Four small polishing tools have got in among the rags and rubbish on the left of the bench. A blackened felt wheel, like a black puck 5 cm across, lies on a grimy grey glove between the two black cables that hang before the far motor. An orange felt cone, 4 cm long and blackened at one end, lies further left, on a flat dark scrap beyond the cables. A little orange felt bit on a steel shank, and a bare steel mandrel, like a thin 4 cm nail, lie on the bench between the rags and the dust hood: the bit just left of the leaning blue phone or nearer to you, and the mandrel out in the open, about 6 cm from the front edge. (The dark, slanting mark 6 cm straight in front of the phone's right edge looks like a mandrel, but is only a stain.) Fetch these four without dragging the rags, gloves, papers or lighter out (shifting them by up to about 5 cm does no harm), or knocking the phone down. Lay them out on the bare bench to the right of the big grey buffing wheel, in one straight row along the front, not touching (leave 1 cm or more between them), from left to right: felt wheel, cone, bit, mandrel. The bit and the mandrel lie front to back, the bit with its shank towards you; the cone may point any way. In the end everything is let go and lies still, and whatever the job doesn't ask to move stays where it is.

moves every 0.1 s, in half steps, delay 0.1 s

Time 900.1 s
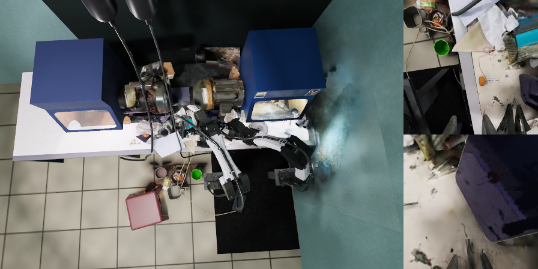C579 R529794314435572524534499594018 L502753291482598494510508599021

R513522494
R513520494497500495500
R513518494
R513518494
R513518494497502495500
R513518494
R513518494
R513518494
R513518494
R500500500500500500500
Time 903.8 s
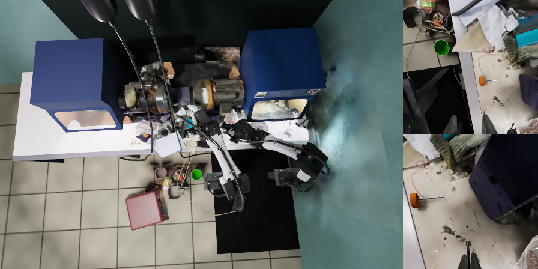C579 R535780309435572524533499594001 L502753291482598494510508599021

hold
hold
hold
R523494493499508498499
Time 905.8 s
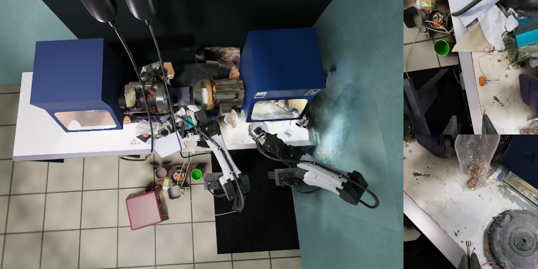C579 R574768299452574547571500571001 L502753291482598494510508599021

R597518506500532496499 L521540503496498497505
R597520508500530496499 L526544503
R569520504497520495499 L520534499
R568520502497520495498 L521536501
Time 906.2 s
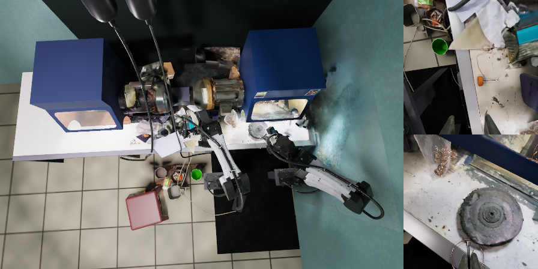C579 R591768300462573556583500556001 L504757292483598494510508599025

R574522502497522495499 L521538503
R592524502495526494499 L528544502
R563518502497518495499 L521534498
R563520501496516495499 L521534498
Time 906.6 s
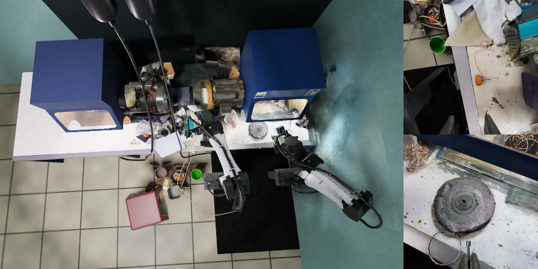C579 R603769301469573561589500545001 L507761293483598494510508599025

R570524497495516494499 L522538500
R588526497495520494499 L527546500
R556522495496510495499 L521536498
R551528495496508495499 L521536498
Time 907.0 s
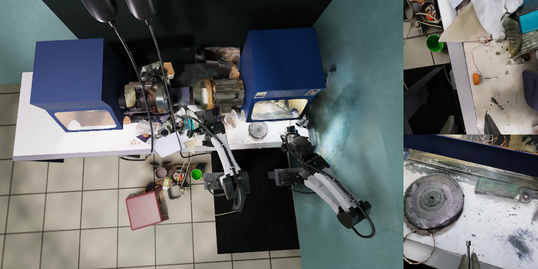C579 R614769302478573565595500532001 L509764294482598494510507599025

R560534495493508495499 L522540500
R576540496493512495499 L526548498495498498500
R575544499494510496499 L528554498493496499500
R569550500494506496499 L530558499493496499500
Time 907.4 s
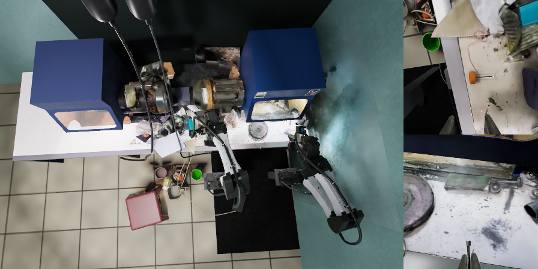C579 R628772304488572568598500518001 L512769295482598496510506599025

R549544501494500496499 L527554496492496497500
R544552499493496499499 L518540491490496498500
R546562502493496499499 L513528489493498499500
R539564499489496501499 L509524491493498499500
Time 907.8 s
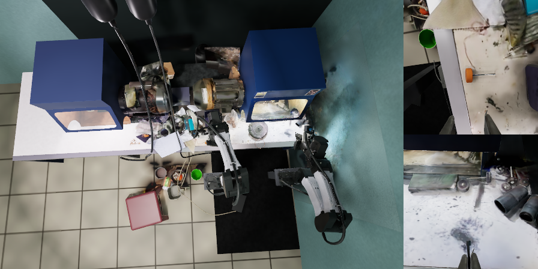C579 R640776306495570571600499508001 L514773296482598495509506599025

R530564497489492501499 L509524491493500499500
R526556498492492502499 L507522492493500499500
R523554498492494502499 L507522492493500499500
R515550495492492502499 L505518493493500499500
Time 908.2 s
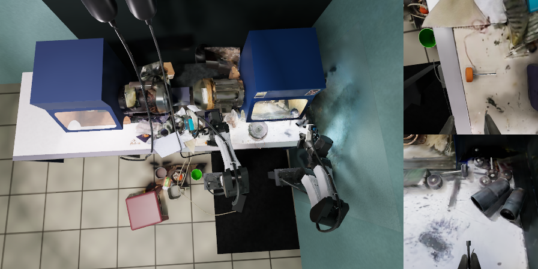C579 R649783308498571571600498504001 L515774295482598494509507599025

R505540493492492502499 L505510496
R497540490493492504499 L501504497
R496536491495492503499
R496538491493494504499
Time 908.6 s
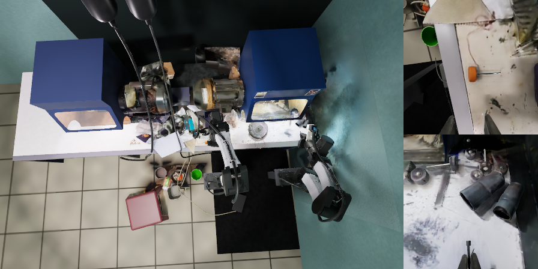C579 R652788309498571570600498504001 L516776295483598492509510599025

R492532488491494504499
R490532489493494504499
R491532491493494504499
R490536489492494502499
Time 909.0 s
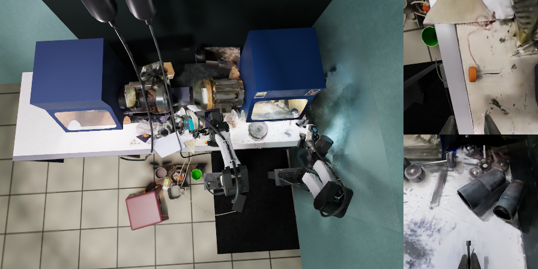C579 R652790310498571570600499504001 L516776295483598492509510599025

R489534487492494502499
R489528487492494502499
R491524486492494502499
R491520486492496502499
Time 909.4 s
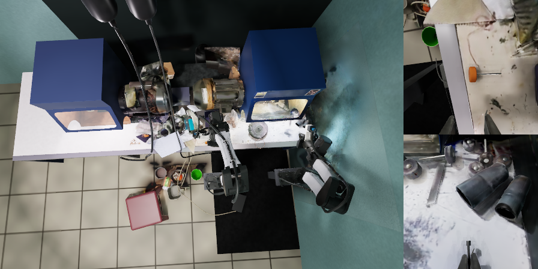C579 R652793310498571570600499504001 L516776295483598492509510599025

R492518488493494504499
R492518488493496504499
R490518489493494504499
R491514491495496503499
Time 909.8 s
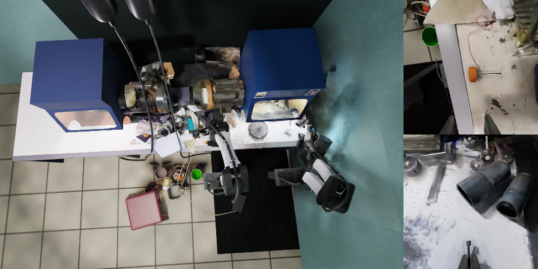C579 R652793309497572569600499505001 L516776295483598492509510599025

R494510492
R496506495
R498502496
R499502498
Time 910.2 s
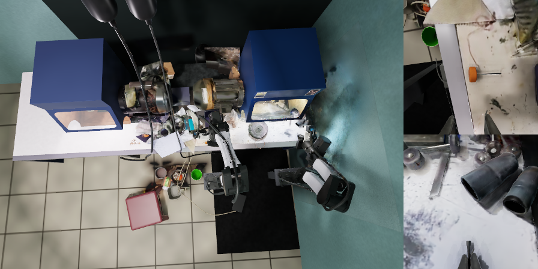C579 R651795308496573568600500506001 L516776295483598492509510599025

hold
hold
R501502497500500500519
R502502499500500500519
R500502500500500500512
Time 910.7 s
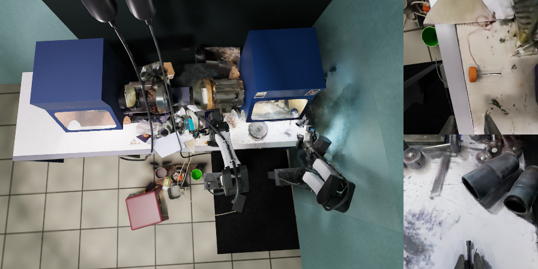C579 R651795308495573568600500507006 L516776295483598492509510599025

hold
hold
hold
hold
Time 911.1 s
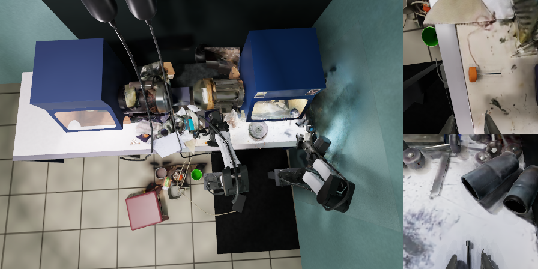C579 R651795308495573568600500507019 L516776295483598492509510599025

hold
R500494496
R502488495
R502474490
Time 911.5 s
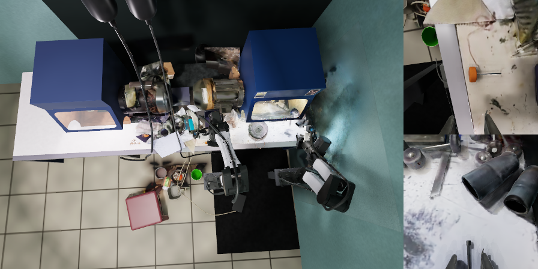C579 R651795308495573568600501507019 L516776295483598492509510599025

R504460494
R507436496506500495500
R512412505511500495500
R517384521516500492507
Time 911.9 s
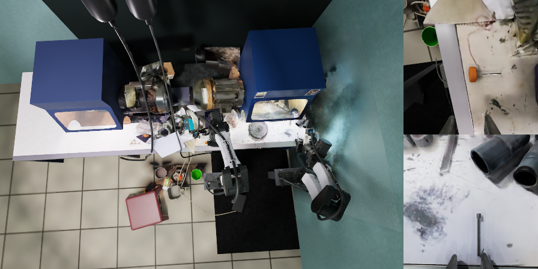C579 R649794301493579562600504506019 L516776295483598492509510599025

R516372528516498492507
R512390530514498493500
R510392524513498494509 L498508501
R506390517508500494509 L496516502
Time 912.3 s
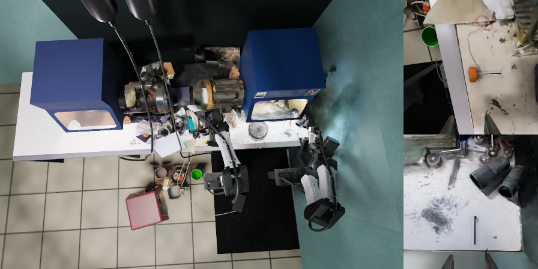C579 R650781301493579561600503506027 L516776295483598492509510599025

R507378519510500493500 L494522501
R511372523514500491507 L491528500500502500500
R509374522509500491507 L489532501
R506380522507500492500 L488534497500504500500
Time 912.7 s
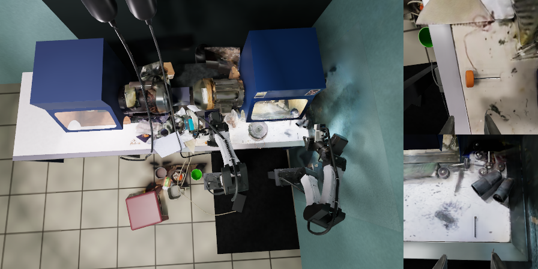C579 R650766301493580560600504506038 L515780295482598493508509599025

R508382525507500492506 L489530496
R508386525505502493506 L491526495
R507388523505502493500 L492524497
R506386526508502494505 L492524497
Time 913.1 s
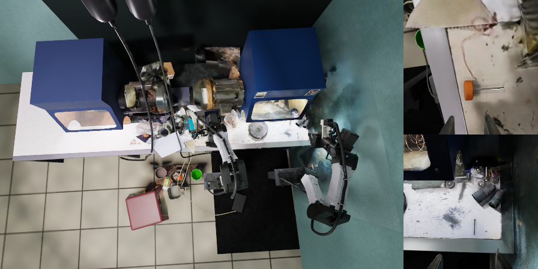C579 R650753303493581558600503508045 L514785295482598493509508599025

R506386526506504495505 L492524497
R506388526506504495500 L492524497
R506388526506504495505 L494520496
R507392523506504495505 L494514496
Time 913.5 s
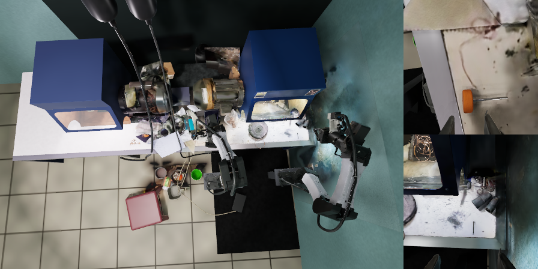C579 R650737307494583555600502509050 L513789295482598493509509599025

R504394522506504495500 L495510498
R504418518509504496500 L495508498
R505430515507504496506 L495506498
R503436510505504497506 L495506498
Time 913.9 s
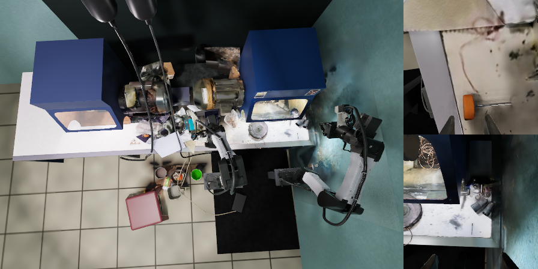C579 R650725310494584554600501509055 L513791294483598493510509599025

R503434512507504496500 L496506500
R503440510509504496500 L497506499
R502448508509504496500 L497504499
R501452506507504496500 L496504500
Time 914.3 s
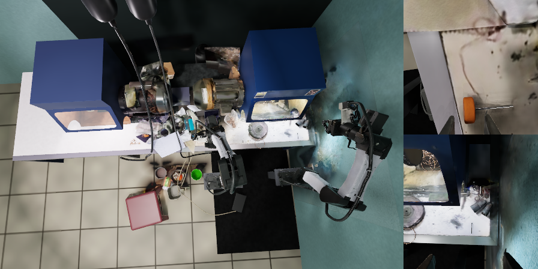C579 R651719311494584553600501508059 L513792294483598493510509599025

R500456504507504496500 L496504500
R502458504507504496500 L496504500
R502458504507504496500 L496502500
R502458504508504498500 L496502500
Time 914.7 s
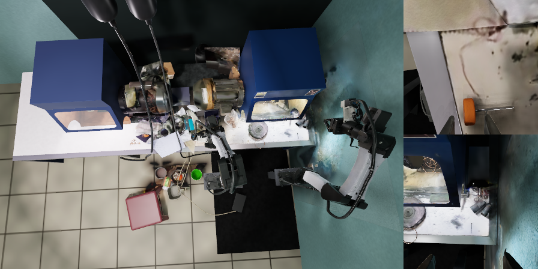C579 R651716312495585553600501508059 L512792294483598493510509599025

R501464502508504498500 L496502500
R500470500508504498500
R500474500508504498500
R500476500508504498500
